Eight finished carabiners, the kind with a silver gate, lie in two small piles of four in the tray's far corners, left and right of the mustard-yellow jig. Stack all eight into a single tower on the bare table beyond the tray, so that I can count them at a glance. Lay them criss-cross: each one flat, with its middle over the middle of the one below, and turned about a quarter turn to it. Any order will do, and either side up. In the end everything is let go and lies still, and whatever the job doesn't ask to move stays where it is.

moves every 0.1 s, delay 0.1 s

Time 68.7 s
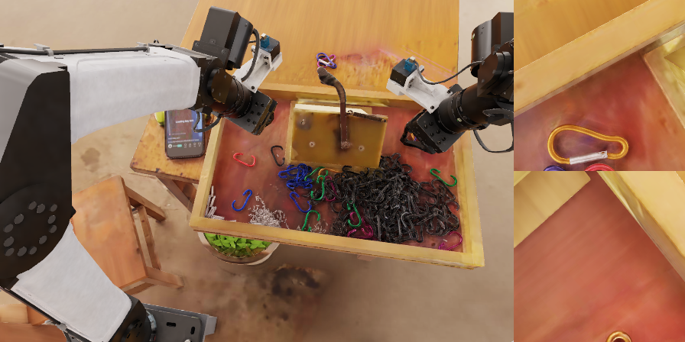C567 R558641327477594525574500568046 L489637339530589536579498439057

R500500500500500500507 L503504511505501498500
L501501507
L501499505
L500499504
L500500503
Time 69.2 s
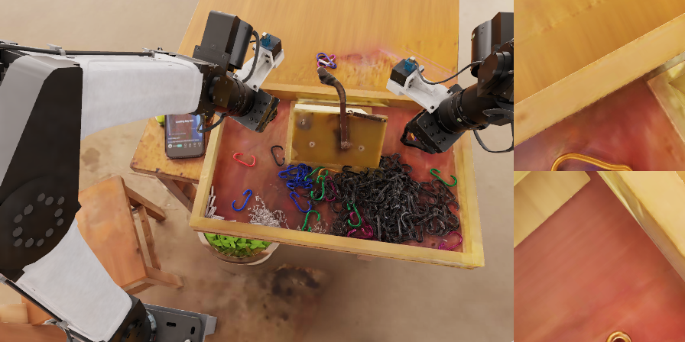C567 R558641327477594525574500568046 L491638341532586539579498439057

L499500502
L499500502
L499500502
L499500502
L499500502
L499500502
L499500502
L499500502
hold
R501482503502500500509 L500503502
R501463505503500499500 L500505502
R494457513503500501500 L500508501
R487452521503499503500 L500510500
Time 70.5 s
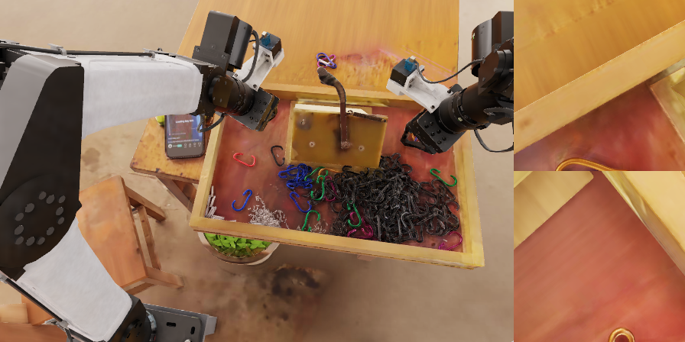C567 R558640327477594524574501568046 L491638342533585540579499439057

R475448535506499505500 L500510500
R464449542506499507500 L500509501
R456459550505499509500 L500506501
R453469554504500509500 L500504501
R452482556504501510500 L500504499
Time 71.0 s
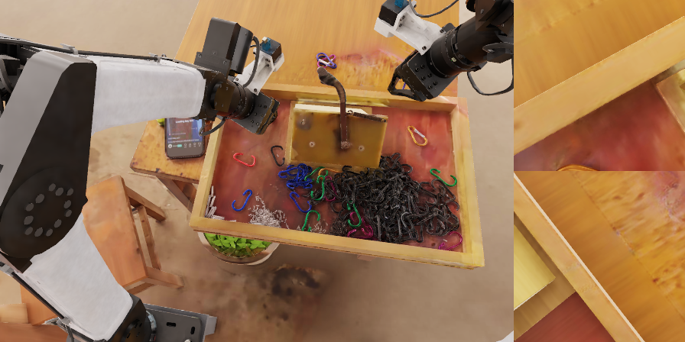C567 R547622344472590533571497570046 L491640342533585541579499439057

R452489558504501510500 L499504499
R456496557506501510500 L499504499
R460500556508501510500 L499504498
R470504540505502508500 L499504499
R477505531504502506500 L499504499
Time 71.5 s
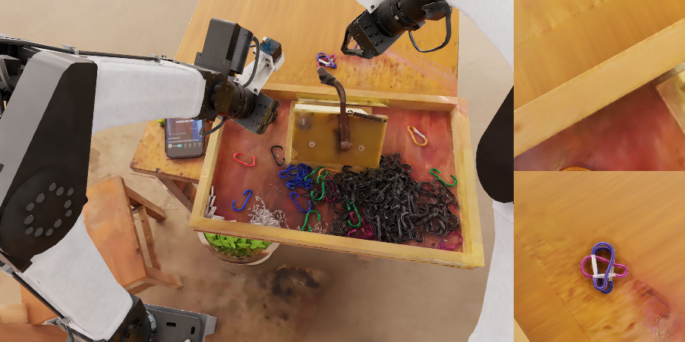C567 R530623366462585537570500571046 L491640342533585541579499439057

R487507519503502503500 L499504499
R494509513503502501500 L499504498
R497505509503502500500 L499504498
R498503508503502500500 L499504498
R498502506 L499504498
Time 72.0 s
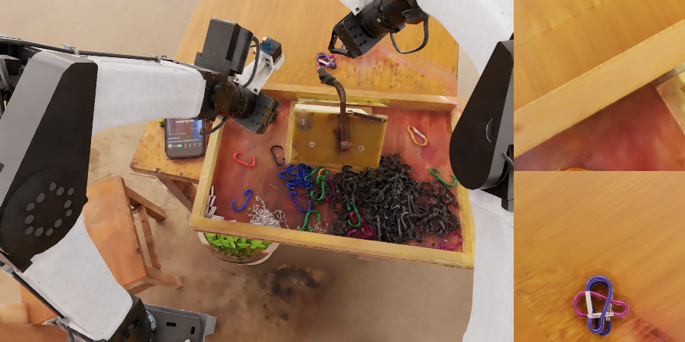C567 R527628371460583538571502570046 L491640342533585541579499439057

R498501505 L499504498
R498501505 L499504498
R498501504 L499504498
R498501504 L499504498
R498501504 L499503498
R498500504 L499504497
R498500504 L499503497
R498500504 L499503497
R498500504 L499504497
R498500504 L499503497
R498500504 L499503497
R499500504 L499503497
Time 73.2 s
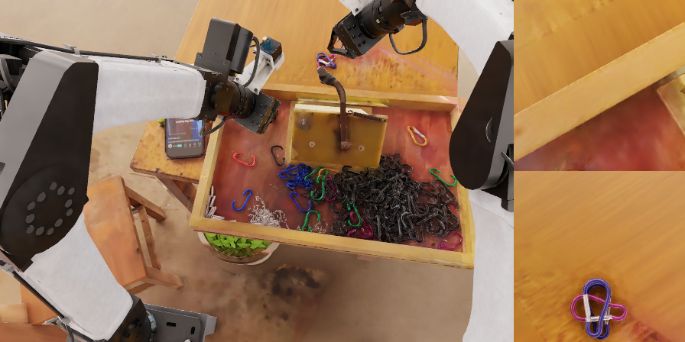C567 R526628372460583539571502570046 L491640343533585542579499439057

R500500503 L499503497
R501500502 L499503497
R502499502 L499503497
R502499502 L499503497
R502499501 L499503497
R502499501 L499503497
L499503497
L499503497
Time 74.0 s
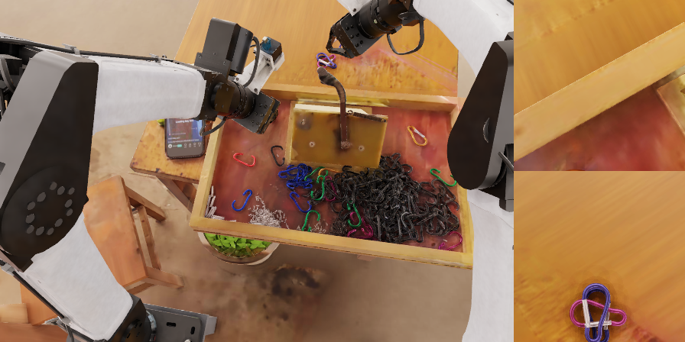C567 R526629373460583540572501570046 L491640343533585542579499439057

L499503498
R496504505499500498507 L499502499499500501495
R490509509498501497500 L500501500500500500495
R487514510497500496500 L500501499500500500494
R488515505496500497500 L501501498499501499494
R494509500497501498500 L502501498499501499494
R500506499 L502500497499501499494
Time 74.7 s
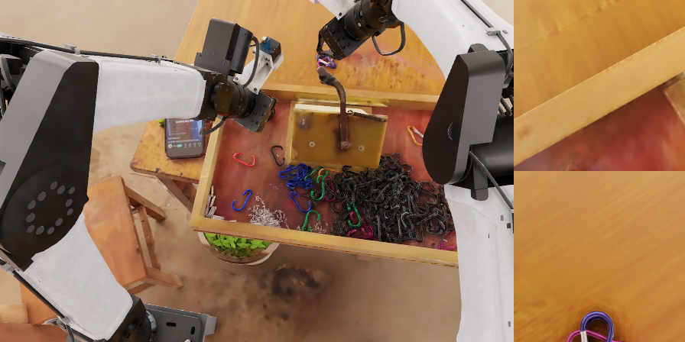C567 R522635376463585538571500570046 L490641343532585543579501439049

R502504500 L503501497499501499494
R502506500 L503501497499501499494
R501507501 L503500497499501499495
R501503502 L503500497499501499495
R500503503 L502501497499501499507
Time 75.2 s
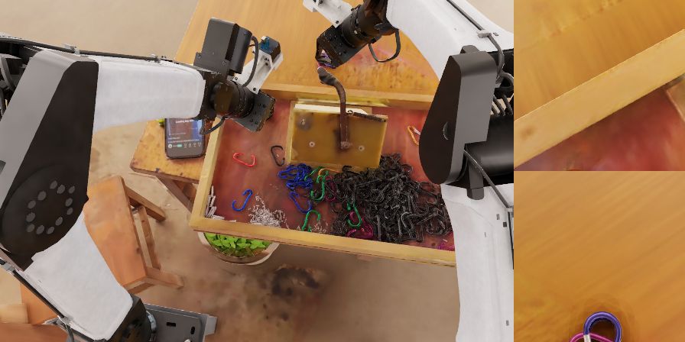C567 R522638375464586537572501569046 L490641343532585543579501439046

R501506501 L502500497
R501505501 L503500497
R501503501 L503499497
L503498497
L502498497
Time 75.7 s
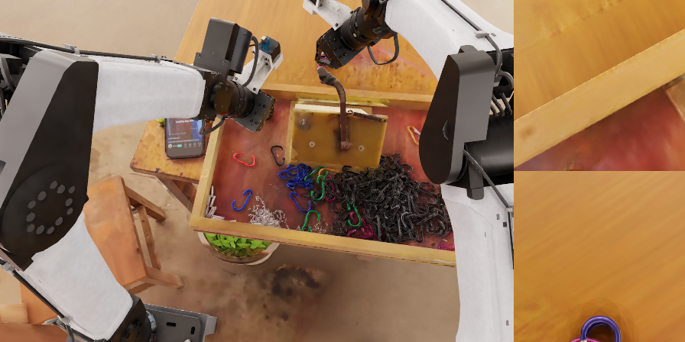C567 R522640375464585537572500569046 L490641343532585543579501439046

L503498497
L503498497
L503498497
L502498497
L502498497
L502498497
L502498497
L503498497
L502498497
L502498497
L501498498
L502498497
L502498497
R500500500 L502498497499501499509
R500501500 L501498498
R500502500 L501498498
R500503499 L502498497
R500504499499500500514 L502498497
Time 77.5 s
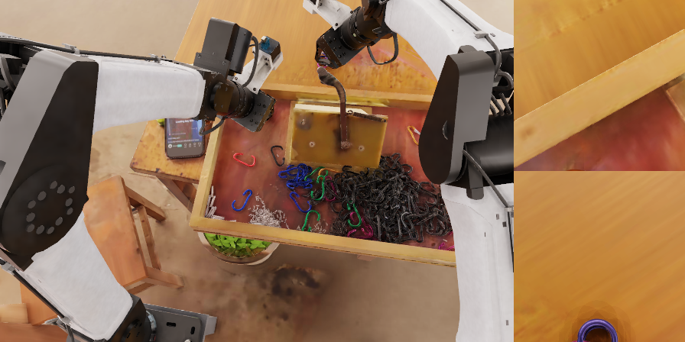C567 R522640376464585538572500569046 L490641343532585543579501439046

R500504498498500500513 L502498497
R500504498498500500508 L502498497
R500502498 L502498497
R500499498 L502498497
R500497498 L502498498
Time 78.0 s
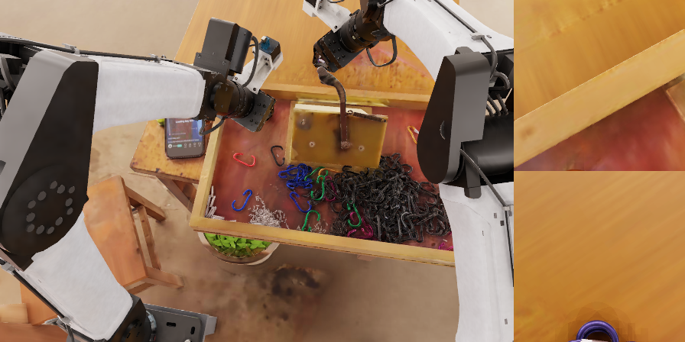C567 R522642376464585537572500569059 L490641343532585543579501439046

R500497498 L502498498
R500497498 L501498498
R500497498 L501498498
R499497498 L502498498
R502484500502500501500 L502498498
R505471503504500503500 L502498498
R504465503505500504500 L502498498
R502459502507500505500 L502498498
R502450500507498504500 L502498498
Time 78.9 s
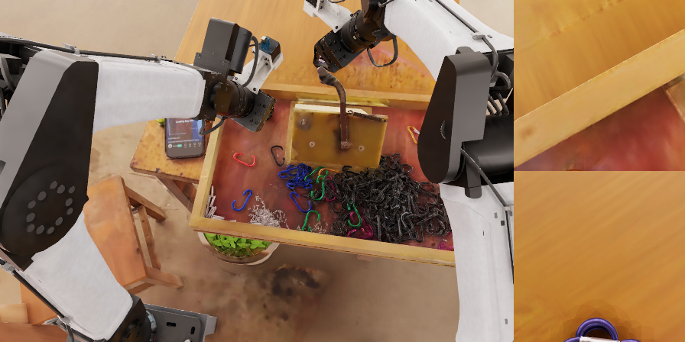C567 R522641376464585537573501569059 L490641343532585543579501439046

R501444498507497503500 L502497499
R506446493504507503500 L501497499
R512451487500517503500 L501497499
R515455477496526503500 L501497499
R516459473495531503500 L501497499
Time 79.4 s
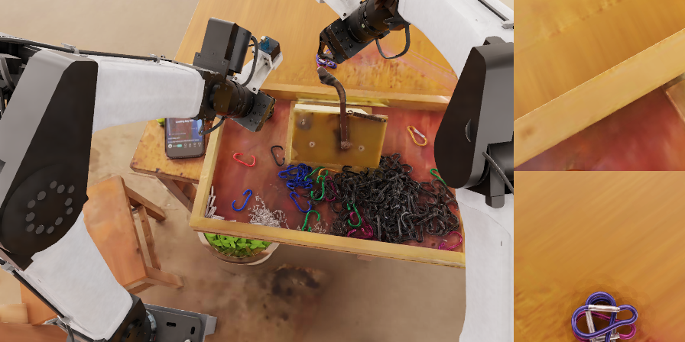C567 R524631372465585539578503563059 L490641343532585542579500439046

R519465469493535503500 L503479502502500499500
R523469466491538502500 L503460505503500498500
R524470467491539502500 L511455511502500498500
R525470465491539502500 L520451523504499498500
R528473463490540502500 L533445542508502498500
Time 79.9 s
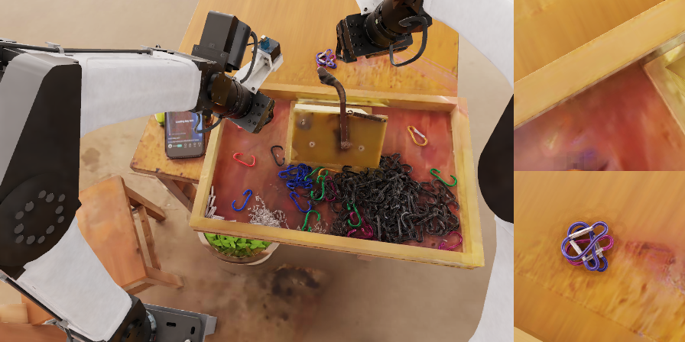C567 R533624361480590539596511524059 L491637340533588535578495438046

R533476461490541502500 L540446552509506499500
R533481460489541501500 L547457558508507499500
R532486458488541501500 L551468557506508500500
R532491458488541501495 L550482547505509501500
R532494456488541501495 L549489540506511501500
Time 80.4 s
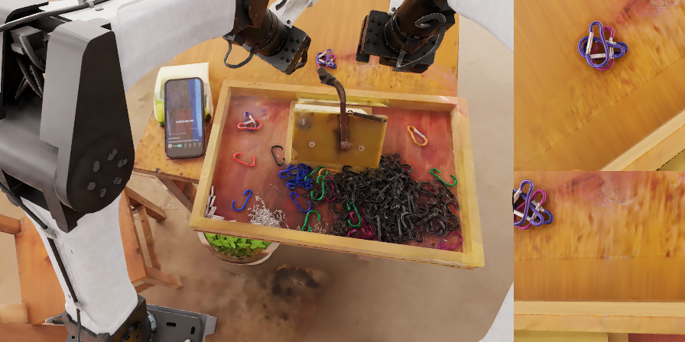C567 R542619348494595531596514477058 L508621359539585536573496431046

R531495455488541501500 L537498529505507501500
R530494455489541500500 L528502526505502501500
R530493455489540500500 L515507519506499501500
R529494454489540500500 L508509517507498500500
R526502458487538499500 L502504518508499499500
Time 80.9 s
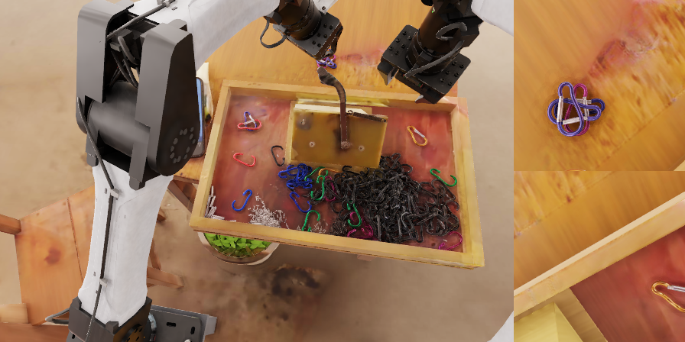C567 R552622335503599516574509433054 L520625365540587529566494425046

R523510461486536499500 L500500522510499498500
R517506471492524499500 L502494524511499498500
R514504478497513498500 L503493522511500498500
R510510483497506498500 L503491522511499498500
R507513490498503497500 L503491522511499497500
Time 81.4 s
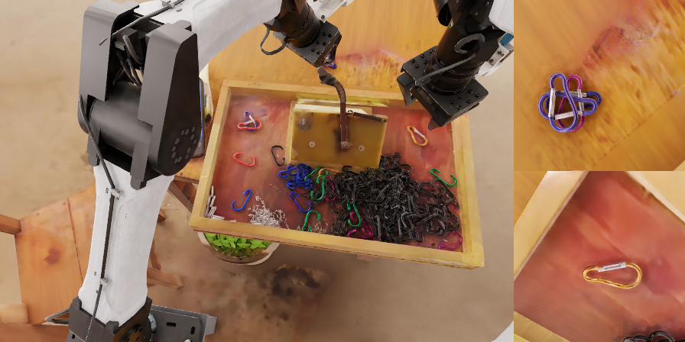C567 R558626326505600503549501413054 L520628364540588528566494425046

R504507496500502497500 L503491522510499498500
R501505496501502497500 L503489522511499498500
R501503495500502497500 L503488523511498498500
R502502494499502497500 L503488523511498497500
R503500494 L503488523511498497500
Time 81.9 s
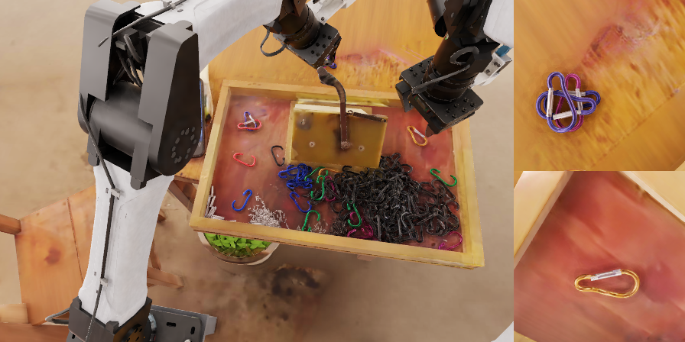C567 R558629325505600504546501411054 L520628363540588527565494425046

R503499494 L503488523511498497500
R503499494 L503488523511498498500
R503499493 L503488523510498498500
R503500493 L502489521510498498500
R503499493 L502489521509498498500
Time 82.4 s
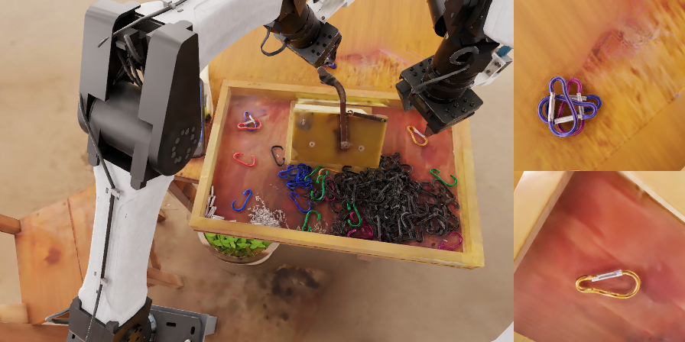C567 R558629326505600504545501411054 L520628364540587528565494425046

R503499493 L502489521509498498500
R503500493498499498500 L502489520509498498500
R503499493499499497500 L502489520509498498500
R502499493498499497500 L502489520509498498500
R503500493498499497500 L502489520509498498500
R503500493498499497500 L502489520509498498500
R503499493498499497500 L502490519509498499500
R503499493498499497500 L501492515507499499500
R503500493498499497500 L502494510505499499500
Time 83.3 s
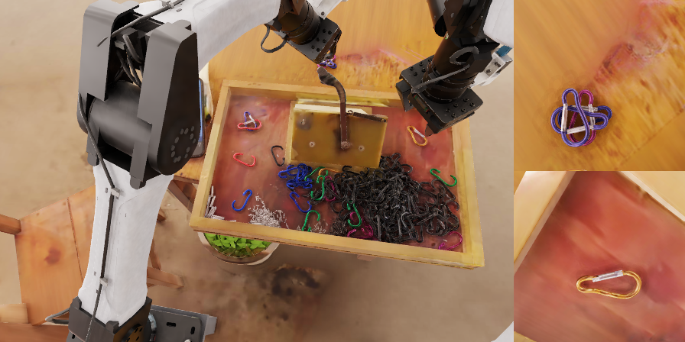C567 R558629326505600504545501411054 L521627367541585533566497425046

R503499493498499498500 L501496507503500500500
R503499493498499498500 L501497505
R503500493498499497500 L501497505
R503500493498499497500 L500498504
R503499493498499497500 L500499503
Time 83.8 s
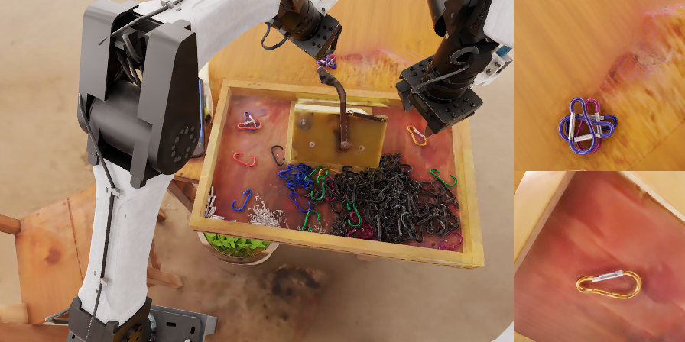C567 R558629326505600504545501411054 L521626368541584535566498425046

R503499493498499497500 L500499503
R503499493498499498500 L500499503
R503499493498499498500 L500499503
R503500493498499497500 L500499503
R503499493498499497500 L500499503
R503499493498499497500 L500499502
R503499493498499497500
R503499493498499497500
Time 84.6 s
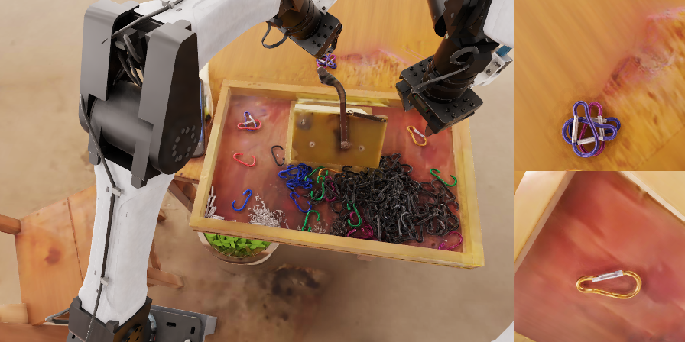C567 R558629326505600504545501411054 L521626369541584536566499425046

R503499493498499497500
R502500493
R501500493
R500499494
R500498495
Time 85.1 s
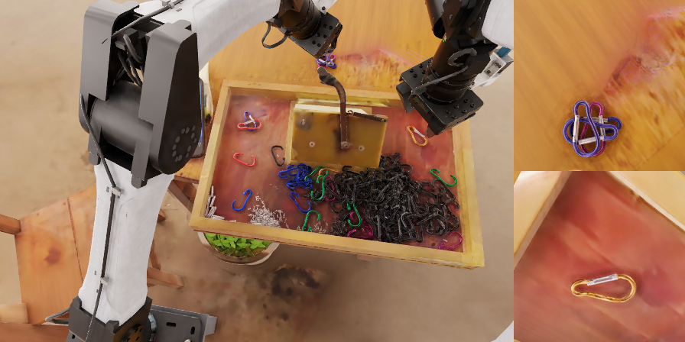C567 R559629325507600503545500411054 L521626369541584536566499425046

R500498495
R503497498504500494500 L510504506502501499500
R506495502509501488500 L519508512503503498500
R508498505512502483506 L521515515503503499500
R509496512516503481506 L518520512
R510501514514503484505 L511522502499502500500
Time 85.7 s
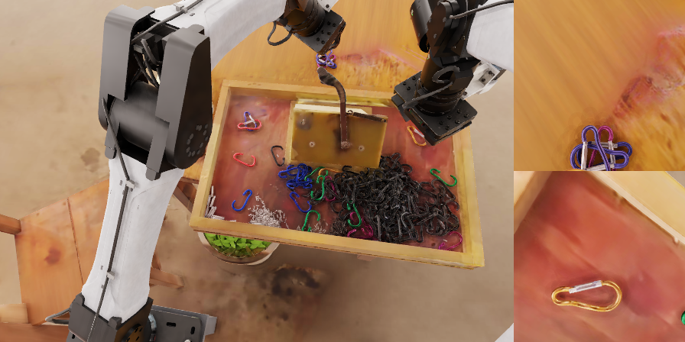C567 R559632323518598505546496411058 L524629374542583538566501425046

R510506513510503489500 L508519497
R510507512508503492500 L507515495499502500500
R508506509506502495500 L506511495
R505509505503502497500 L506513493
R503511504502501498500 L505514492
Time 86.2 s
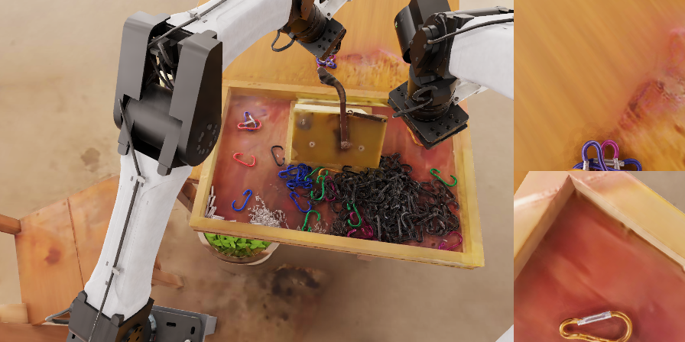C567 R562635325529595513545499411061 L525634376542583537566501425046

R502512503 L505515492
R502513501 L505514492
R502510501 L503512494498501501500
R501507502 L500510496
R501505502 L498509497498500501500
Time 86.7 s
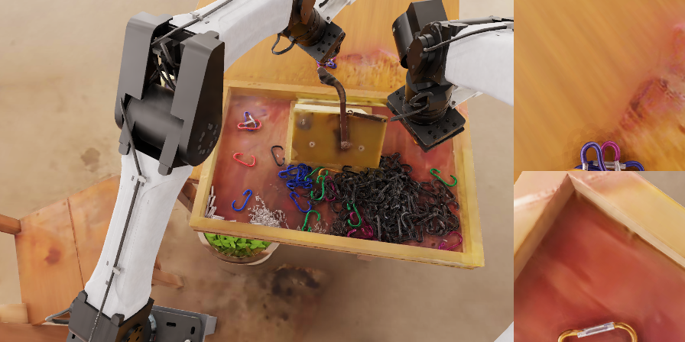C567 R562637326530594514545499411061 L524636375542583537566501425046

R501505501 L499507497
R501505500 L501505496
R501505500 L501505496
R501505500 L501505496
R501504500 L501505496
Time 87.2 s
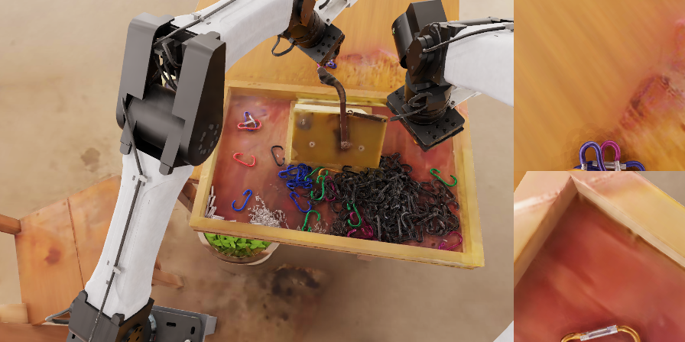C567 R562638326530594515545500410061 L524637375542583537565501424046

R501504500 L501505496
R501503499 L501505496
R501503499 L501505496
R501503499 L501505496
R501502500 L500505496
R501502500 L500504497
R500502500
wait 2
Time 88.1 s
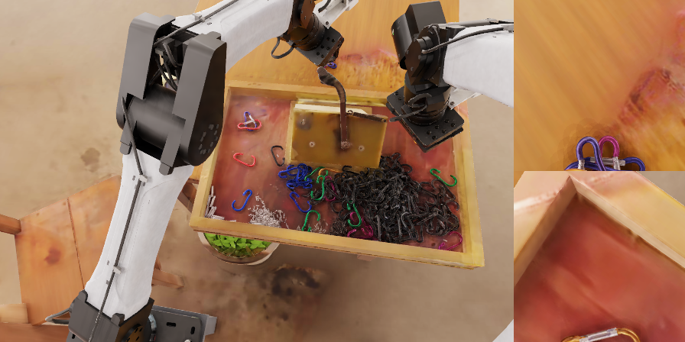C567 R562638326530594514544499410061 L524638375541584536565500424046

R501504500 L501500500
R502507500 L501502499
R502509500 L501502499
R502510500 L501503499
R502509500 L502501500500500499514
R502508500 L502500500501500499513
R502505500 L502500500500500499508
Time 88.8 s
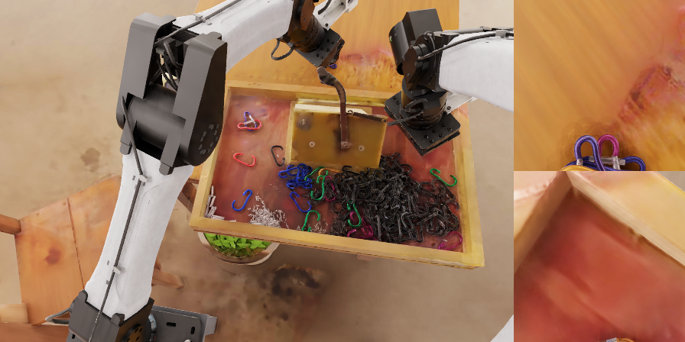C567 R562641326530594514544499410061 L524639374541584536565500424055

R502504500
R502504499 L502497501
R502504499 L502497501
R502504498 L503485502503500498500
R501504498 L503472503505500496500
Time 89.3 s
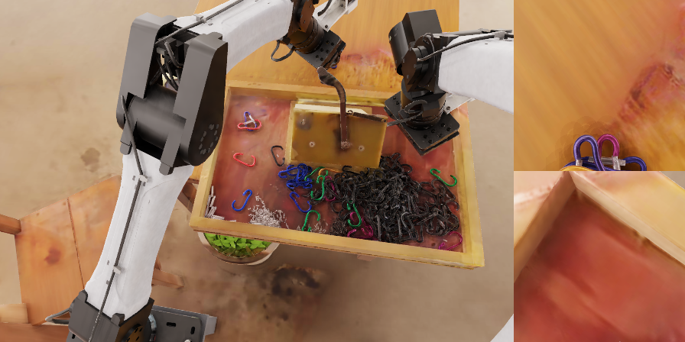C567 R562641327531594515544500410061 L524640374541584535565500424059

R502504498 L503466503505499495500
R502504498 L503458502505498493500
R502504498 L501448500505498493500
R502504498 L499441497504498494500
R501504498 L496432493502492496500
